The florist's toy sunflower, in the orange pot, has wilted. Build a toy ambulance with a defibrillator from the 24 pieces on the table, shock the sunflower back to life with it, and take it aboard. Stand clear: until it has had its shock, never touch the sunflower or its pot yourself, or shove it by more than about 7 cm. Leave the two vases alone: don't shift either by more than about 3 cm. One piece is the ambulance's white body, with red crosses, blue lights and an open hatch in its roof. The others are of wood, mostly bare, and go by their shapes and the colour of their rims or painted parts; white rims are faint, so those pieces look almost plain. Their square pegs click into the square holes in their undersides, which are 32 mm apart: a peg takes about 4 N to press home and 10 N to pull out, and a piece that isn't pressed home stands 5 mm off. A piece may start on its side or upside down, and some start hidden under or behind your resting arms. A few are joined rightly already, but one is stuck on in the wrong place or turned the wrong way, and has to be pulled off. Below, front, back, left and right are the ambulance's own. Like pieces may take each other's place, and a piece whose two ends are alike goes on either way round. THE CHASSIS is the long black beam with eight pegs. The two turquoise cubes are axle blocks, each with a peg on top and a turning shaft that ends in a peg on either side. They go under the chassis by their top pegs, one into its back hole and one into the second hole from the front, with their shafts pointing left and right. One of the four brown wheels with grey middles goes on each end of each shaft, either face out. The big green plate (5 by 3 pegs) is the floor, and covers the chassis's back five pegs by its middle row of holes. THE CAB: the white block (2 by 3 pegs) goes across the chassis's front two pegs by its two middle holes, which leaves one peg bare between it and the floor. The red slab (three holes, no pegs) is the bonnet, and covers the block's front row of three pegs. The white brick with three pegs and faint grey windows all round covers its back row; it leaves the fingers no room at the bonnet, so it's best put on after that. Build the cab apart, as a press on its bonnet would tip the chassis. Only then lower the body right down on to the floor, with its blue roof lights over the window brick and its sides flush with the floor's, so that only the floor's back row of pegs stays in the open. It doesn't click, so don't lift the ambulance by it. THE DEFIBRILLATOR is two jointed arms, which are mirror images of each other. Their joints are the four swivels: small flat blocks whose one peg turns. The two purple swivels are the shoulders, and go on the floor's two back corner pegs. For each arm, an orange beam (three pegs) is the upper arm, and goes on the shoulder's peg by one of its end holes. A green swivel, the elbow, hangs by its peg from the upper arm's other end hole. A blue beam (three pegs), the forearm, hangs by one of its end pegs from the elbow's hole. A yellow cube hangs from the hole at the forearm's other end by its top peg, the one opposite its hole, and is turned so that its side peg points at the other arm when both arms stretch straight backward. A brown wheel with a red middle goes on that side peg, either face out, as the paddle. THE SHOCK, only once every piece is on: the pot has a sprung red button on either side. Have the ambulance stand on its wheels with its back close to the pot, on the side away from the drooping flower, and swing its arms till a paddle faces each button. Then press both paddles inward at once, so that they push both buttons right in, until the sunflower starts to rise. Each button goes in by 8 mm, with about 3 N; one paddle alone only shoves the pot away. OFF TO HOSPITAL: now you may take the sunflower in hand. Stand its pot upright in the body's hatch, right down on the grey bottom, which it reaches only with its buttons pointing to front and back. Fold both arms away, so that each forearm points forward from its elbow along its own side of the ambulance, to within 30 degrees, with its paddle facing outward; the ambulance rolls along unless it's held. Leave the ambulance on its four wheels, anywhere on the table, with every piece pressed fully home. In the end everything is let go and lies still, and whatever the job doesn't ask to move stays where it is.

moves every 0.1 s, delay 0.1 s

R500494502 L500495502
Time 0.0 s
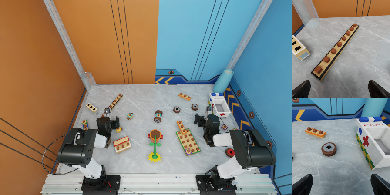C550 R597700381518540590598494483095 L436704382487543589599511509094

R500488504 L500491503
R500478506499500500500 L500482506
R500468510 L500471510501500500500
R501466508498499500500 L499466510500500500500
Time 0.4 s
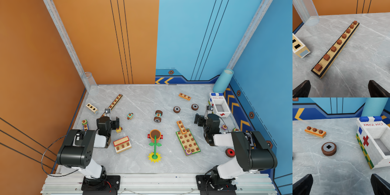C550 R597698382518542589598494483095 L436704381486546588599512509094

R501474503493499499500 L498468507498500500500
R503483496488499499500 L496476500493500501500
R502487492485498499500 L495483496490500501500
R503491488482498499500 L494485493488500501500
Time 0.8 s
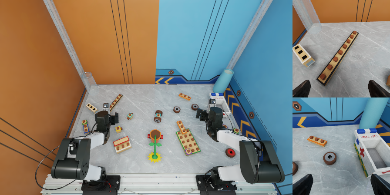C550 R598687384518545587598492483095 L435694383486547587599512510094

R503492486480497499500 L494485491487501501500
R502493484478497500500 L493486488485501501500
R502493481477496501500 L493486486483501501500
R502493478475496501500 L493486482481501500500
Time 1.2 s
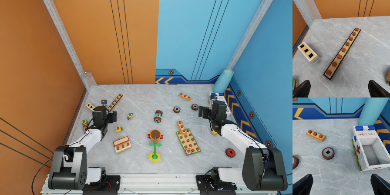C550 R600682382517559579598489486095 L433689381485557580599514508094

R502493475474496502500 L493487480480501500500
R502493474473496503500 L493487477479502499500
R502495473472496504500 L493487474478502498500
R501499471470495505500 L493486472476502497500
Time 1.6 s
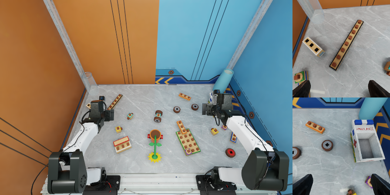C550 R602675379515573566599488491095 L430684378485571569599515506094

R500500468469495506500 L493485471475502496500
R500498466468495507500 L493487470474502495500
R499496465468495508500 L493492467472502494500
R498497466470496508500 L495494465472502493500
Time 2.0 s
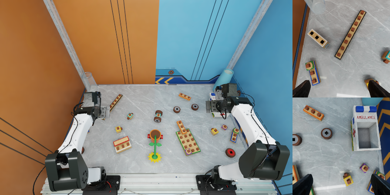C550 R604671375510588547600491496095 L426676373487583554599513503094

R497499466473496508500 L497493466474502493500
R495501468477497508500 L499494469477502493500
R495502472481497507500 L500495472480502493500
R495502477485498506500 L500496475483501494500
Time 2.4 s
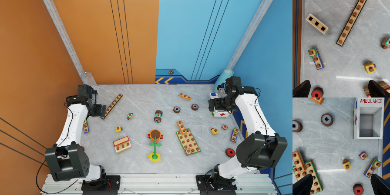C550 R605669370505595531600495499095 L424673368492592538600509501094

R495502482488498505500 L501496478486501494500
R495501485490499504500 L501495480488501495500
R496501487492499504500 L501495483490501495500
R496501489493499504500 L501495485490501496500
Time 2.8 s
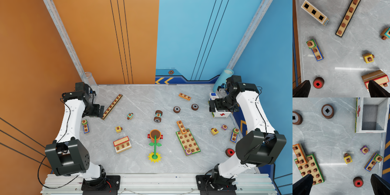C550 R604669368502597524600498500095 L423672364495596527600505500094

R496502490494499503500 L501495486490501495500
R496502491495499503500 L501495487491500496500
R496502492495499503500 L502497489493500496500
R496502492495499503500 L503498490495500497500
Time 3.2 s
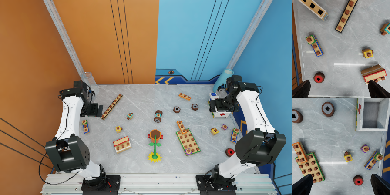C550 R604668367502597523600498500095 L423670362498598521600502500094

R496502492496499503500 L503499492496501498500
R497502493496499502500 L502499493497501498500
R497502493496499502500 L502499494497500498500
R497502493496500502500 L502498494498500498500
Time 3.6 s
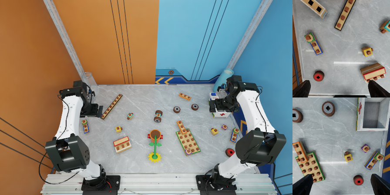C550 R604668367501597522600499500095 L423671361498598520600502500094

R497502493496500502500 L502498494498500498500
R497502493496500502500 L501498494498500498500
R497502493496500502500 L501498494498500498500
R497502493496500502500 L501498494498500498500
R497502493496499502500 L502498494498500498500
R498501495497499502500 L502498494497500498500
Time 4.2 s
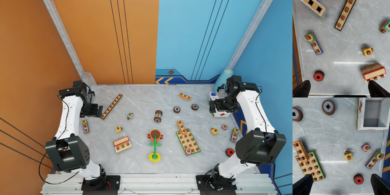C550 R604669366501598521600499500095 L423671361498598520600502500094

R498501497 L502498495
L501498497
L501499497
L501499497
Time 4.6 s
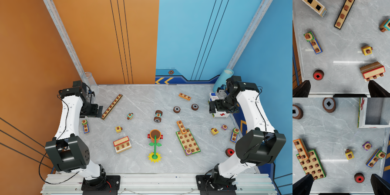C550 R604669365500598519600500501095 L423670360499598519600501500094

L501499497
L501499497
L501499497
L501499498
L501499498
hold
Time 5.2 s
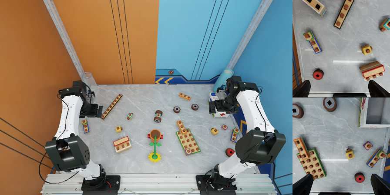C550 R603669365499598519600501501095 L423670360499598518600501500094

hold
hold
hold
L511505506499504500460
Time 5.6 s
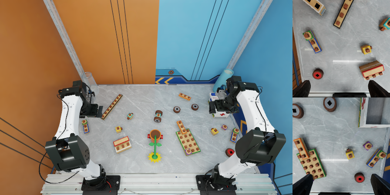C550 R603669365499598519600501501095 L423670360500598518600500500094

L521511513498508501460
L531516520497511501462
L535518524497513502482
L534517526497512503491
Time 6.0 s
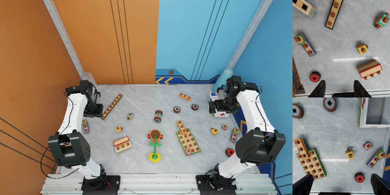C550 R603669365499598519600501501095 L432675363502599512599499488038

L522510520499507503500
L521510520500507503500
L524512520499508503500
L530515523498510504500
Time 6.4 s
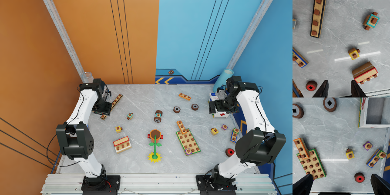C550 R603669365499598519600501501095 L440679369503600509597499478038

L525514519498508503500
L524514518498508503500
L525513519498509503500
L530515522498511504500
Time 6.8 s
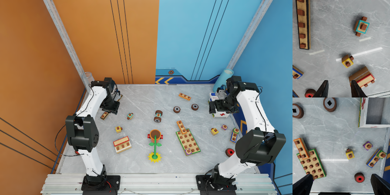C550 R603669365499598519600501501095 L449683376503600506595499468038

L526514515497510504500
L525514513496510504500
L525514514496511504500
L527515516496512504500
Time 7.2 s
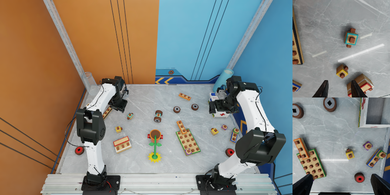C550 R603669365499598519600501501095 L459688383503600503591499458038

L523515510496510504500
L518517504496508504500
L511516502497506503500
L508515502497505503500
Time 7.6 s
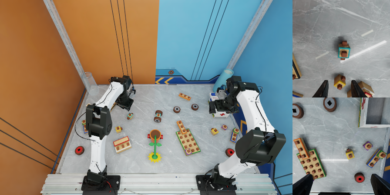C550 R603669365499598519600501501095 L466692387502600501586499450038

L506515503497505503500
L506513502498504503500
L506511500499504503500
L505510499499503503500
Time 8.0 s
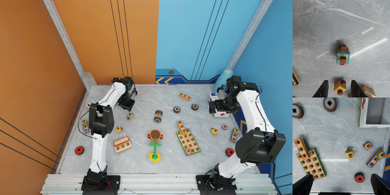C550 R603669365499598519600501501095 L468696388501600499585498447038

L503511499500502503500
L501514499499501503500
L500515498499501503500
L500515496498501503500
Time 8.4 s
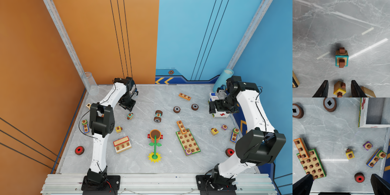C550 R603669365499598519600501501095 L469697389502600500584499446038

L499513495498501503500
L499511495498501503500
L499510495498501503500
L499509494497501503500
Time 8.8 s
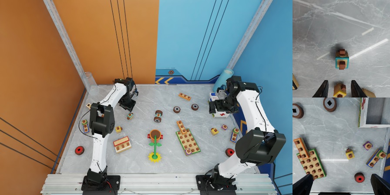C550 R603669365499598519600501501095 L469698390502600500584499446038

L499509494497501503500
L499508495498501503500
L499507495498501503500
L500506495498501503500
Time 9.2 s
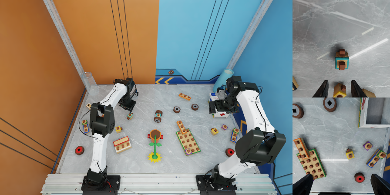C550 R603669365499598519600501501095 L469699389501600500584499446038

L500506495498501502500
L500505495498501502500
L500506495498501502500
L499505496498501502500
L499505496498501502500
L499505496498501502500
L499505496498501503500
L499506496498501503500
L499505496
L499504496
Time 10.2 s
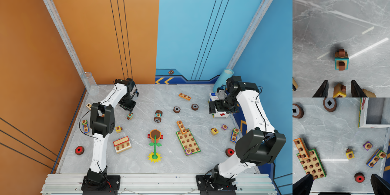C550 R603669365499598519600501501095 L469700389501600499584499445038

L499503496
L499503496
L499503496
L499503496
L499503496
L500503496
L500503496
L500502498
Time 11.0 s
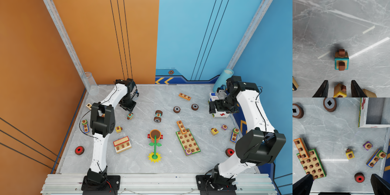C550 R603669365499598519600501501095 L469700389500600499583500445038

L499502498
L499501499
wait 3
L500508499
L501513499500499500500
L501513499
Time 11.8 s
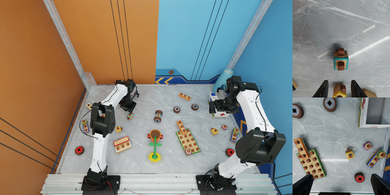C550 R603669365499598519600501501095 L469703387499600496583499445038

L503511503
L503509505503499499500
L503509504
L502508504
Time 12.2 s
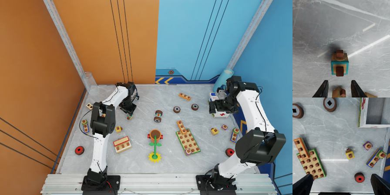C550 R603669365499598519600501501095 L469706387499600496583499445038

L502504504
L502505504
L502506503
L502507503
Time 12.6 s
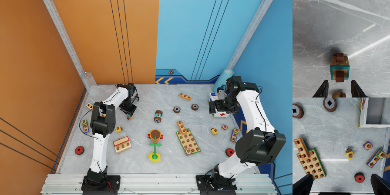C550 R603669365499598519600501501095 L469709387499600496583499445038

L502504503
L502502503
L502501503
L502500502
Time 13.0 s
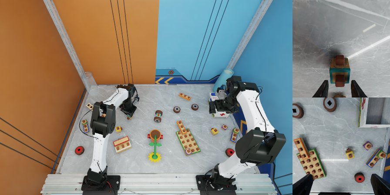C550 R603669365499598519600501501095 L469710387499600497583499445038

L502500502
L502500502
L501500502
L501500502
L501500502
L501500502
L501500502
L501500502
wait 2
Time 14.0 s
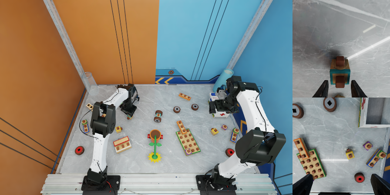C550 R603669365499598519600501501095 L469710387499600498584499445038

hold
L501499500500499500463
L501500500500499500463
L501499500500500500485
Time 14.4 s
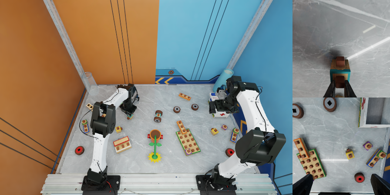C550 R603669365499598519600501501095 L469710387499600498584499446014

L500500500500500500488
L500500500500500500488
L500500500500500500488
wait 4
L501491500
L501483500500499499490
L506473503499489493490
L511465505499480487490
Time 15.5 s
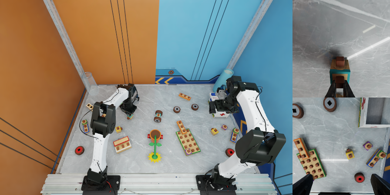C550 R603669365499598519600501501095 L470708388499600498585499447013

L516467506497471480490
L518473503493466476490
L518475502490462473490
L521474504489461472490
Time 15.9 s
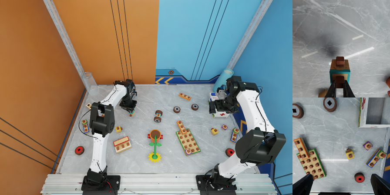C550 R603669365499598519600501501095 L474701389517598497595482474013

L525473505488462470490
L527470507487463470490
L528468509485464469490
L527467510484464468490
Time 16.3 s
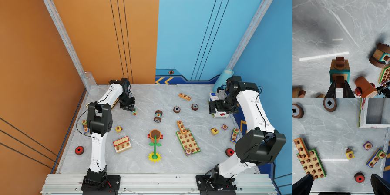C550 R603669365499598519600501501095 L479698390538592494592462509013

L527465510482466467490
L527465510480467467490
L525465507479471468490
L524465506479475470490
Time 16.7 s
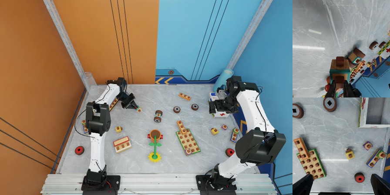C550 R603669365499598519600501501095 L486693393564577496567447551013

L520467506484481474490
L516468505488485478490
L510473504493491484490
L506474503497495488490
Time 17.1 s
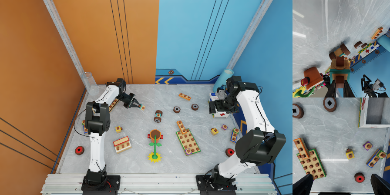C550 R603669365499598519600501501095 L490691393576565497548448571013

L503474503501497490490
L502475502503499492490
L502477502503499493490
L501477501503500493490
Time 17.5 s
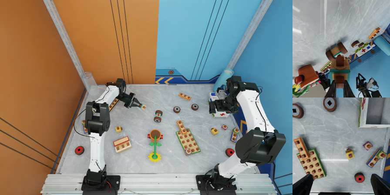C550 R603669365499598519600501501095 L491690394577563497545448573013

L501477501503500493490
L501477501504500493490
R487501503504495499471 L501477501504500493490
R474503507508490498471 L501478501504500493490
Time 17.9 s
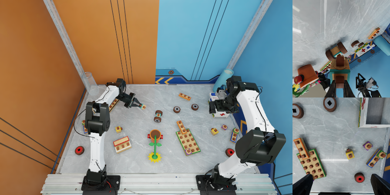C550 R603669365499598519600501501082 L491690394578563497545448573013

R453506511514483497484 L501478501503500494490
R437504514519477496500 L501478500503500494490
R431501519524474497500 L501478500503500494490
R431499524527474497500 L501478500503500494490
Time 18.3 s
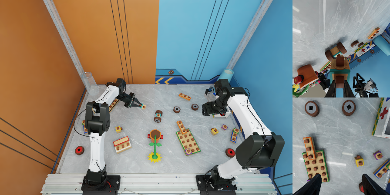C550 R588673366496596527598498520066 L491690394578563497545448573013

R433500527528475498500 L501478500503500494490
R431499529529475498500 L501478500503500494490
R430497530531475499500 L500479500503500494490
R429494531532474501500 L500481500503500496490
